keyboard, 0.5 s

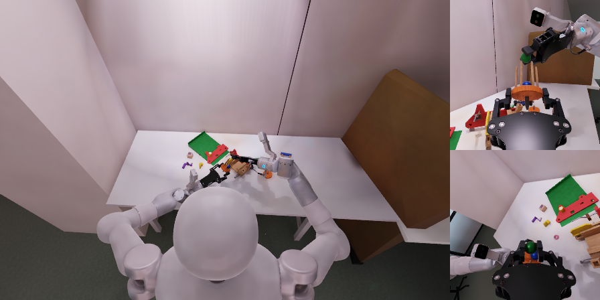R 43 858 654, -80 34 50, 58 66 47, 21. L -16 930 628, 83 -34 44, 46 -1 -89, 53. Camera 1109, -1 78 63, 100 1 0

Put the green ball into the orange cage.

R> a7 f9 s4 x12 L> x12
